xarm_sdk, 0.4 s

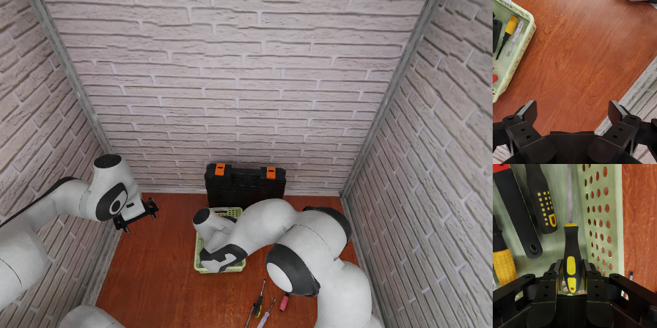R 358 2 67, -3 -30 -95, -7 -95 30, 22. L 370 326 314, 0 0 -100, -57 82 0, 85. Camera -121 -52 1157, 69 0 -73, 2 -100 1
right.set_servo_cartesian([357.5, 1.6, 66.6, 162.4, 0.5, -4.2])
right.set_gripper_position(224)
left.set_servo_cartesian([370.0, 325.6, 313.7, 179.8, 0.0, -145.2])
left.set_gripper_position(850)

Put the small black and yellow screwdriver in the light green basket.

right.set_servo_cartesian([363.8, 6.9, 53.9, 162.8, 0.3, -3.8])
right.set_gripper_position(3)
left.set_servo_cartesian([370.0, 325.5, 313.6, 179.7, 0.0, -145.2])
